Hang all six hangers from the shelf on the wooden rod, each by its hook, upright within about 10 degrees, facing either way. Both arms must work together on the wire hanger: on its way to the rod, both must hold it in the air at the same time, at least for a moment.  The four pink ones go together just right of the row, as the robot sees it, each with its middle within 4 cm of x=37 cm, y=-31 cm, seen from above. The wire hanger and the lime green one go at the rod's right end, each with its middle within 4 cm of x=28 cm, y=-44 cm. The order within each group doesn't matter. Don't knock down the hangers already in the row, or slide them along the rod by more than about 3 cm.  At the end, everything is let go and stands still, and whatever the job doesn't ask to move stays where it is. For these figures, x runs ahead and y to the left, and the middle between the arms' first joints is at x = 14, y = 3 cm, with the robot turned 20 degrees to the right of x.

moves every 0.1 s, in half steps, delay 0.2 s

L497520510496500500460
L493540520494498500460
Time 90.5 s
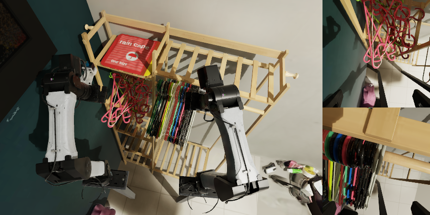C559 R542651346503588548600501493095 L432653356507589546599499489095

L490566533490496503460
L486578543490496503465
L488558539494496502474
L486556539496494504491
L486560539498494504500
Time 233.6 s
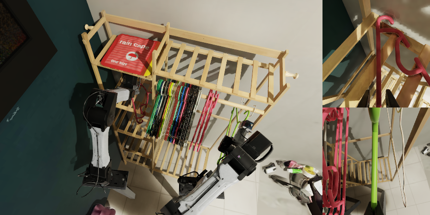C559 R575675316519577561589512457005 L453721417483571568596496528023

R517492517515482481497 L502502508
R511492515511484487497 L502502508
R511492513511486487497 L502504506
R513494511511488487497 L500506504
R513498509509490489497 L500506500
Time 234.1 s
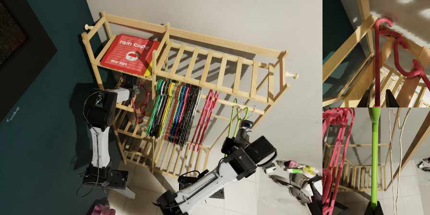C559 R579675318521571567594504467005 L453721418483570569596496528023

R507496510510492491497 L498504498
R503492510508492496497
R500492508506494498497 L498502496
R500492506506496500497 L498502496
R498494506 L498502496
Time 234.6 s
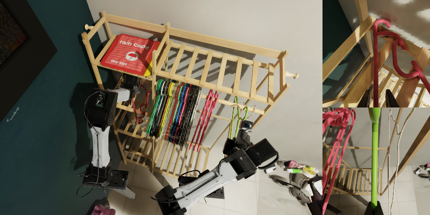C559 R581675318522568570596499471005 L453721418483570570596496527023

R498494506 L498502498
R498494506 L496502498
R498494506 L496502498
R498494506 L498502498
R498496506 L496502498
R498496506 L496502498
R498496506 L496502498
R498496506 L498502498
R498496506 L498502498
R498496504 L496502498
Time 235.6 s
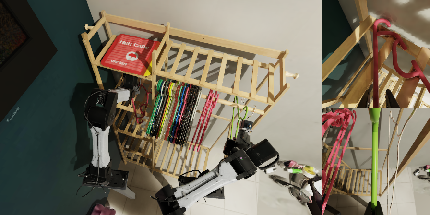C559 R581675318522567571596498472005 L453721418483570570596496527023

L496502498
L496502498
L496502498
L498502498
L498502498
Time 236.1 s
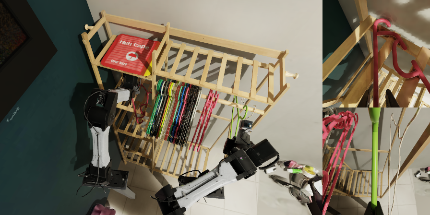C559 R580674319521566572596499473005 L453721418483570570596496527023

L496502498
L498502498
L496502498
L496502498
L498502498
L498506492498498504500
L499510488498498506500
L499518484498498508500
L499518486500498508500
L498514492502498508500
L496512498502498506500
L496510502
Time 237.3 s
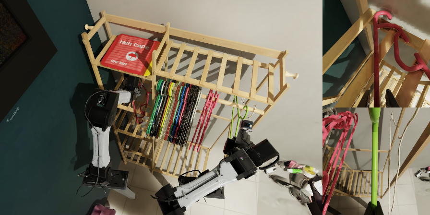C559 R580674319521566572596500472005 L454724416482570569596499527023

L496510502
L496510500
L496512500
L498508500
L498504500
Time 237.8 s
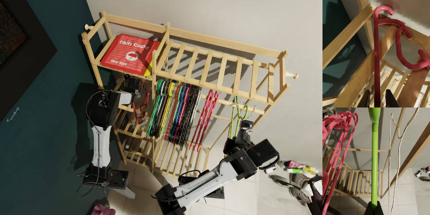C559 R580674319521566572596500472005 L454727416481570569596500527023

hold
hold
hold
hold
hold
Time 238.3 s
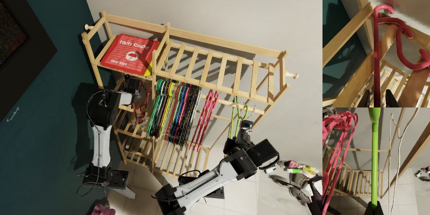C559 R580674319521566572596500472005 L454728416480569570596500527023

hold
hold
hold
L500500500500500500477
L500500500500500500477
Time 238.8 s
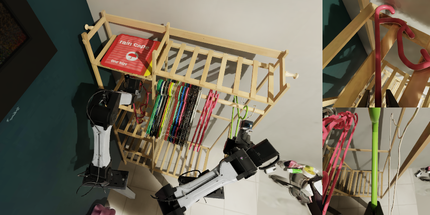C559 R580674319521566572596500472005 L453728416480569570596501527023

L500500500500500500493
L500500500500500500494
L500500500500500500494
hold
R504498508 L498486498
R507498516 L498472496
R511498527498500500497 L495454488
R518496535 L493436480
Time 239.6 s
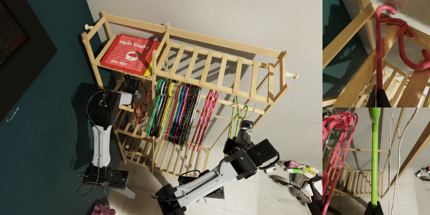C559 R580674319520566572596501472005 L453728416479569570596501527007

R524502539498504494497 L491428476
R528506537498508492497 L491422478
R534514530500512492497 L491434480
R539524522498514492497 L491448480
R543534512498516494497 L491460486
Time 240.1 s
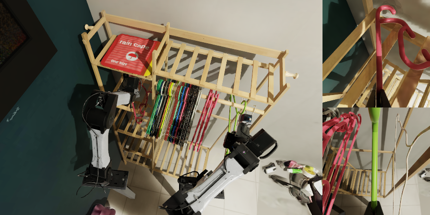C559 R581675326517568572597503475005 L452721412479569569596502527007

R540534508498514494497 L494468492
R534528504498512494497 L496470498
R528524502500510494497 L496468500
R522522501500508494497 L496468500
R518524499498508494497 L496468502
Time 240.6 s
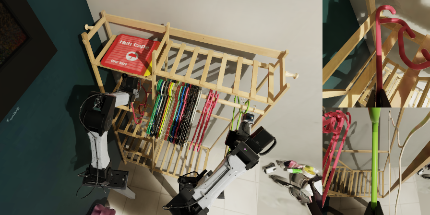C559 R586680328521569570595503469005 L452719410479570568596502527008

R516522499498506494497 L496466502
R514522499498506494497 L496466502
R512524499498504494497 L496466502
R510522499498504496497 L496466502
R510516499 L496466502
